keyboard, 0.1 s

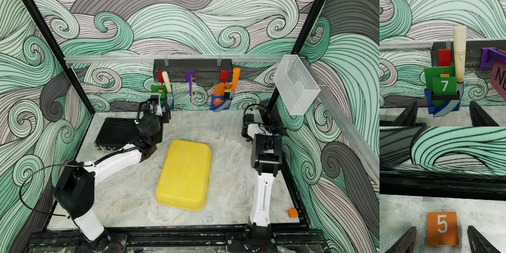R 422 883 603, 71 70 9, 11 2 -99, 62. L -139 566 608, -3 -6 100, 100 5 4, 63. Camera 908, 0 77 64, 100 0 0

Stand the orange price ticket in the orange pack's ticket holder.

-
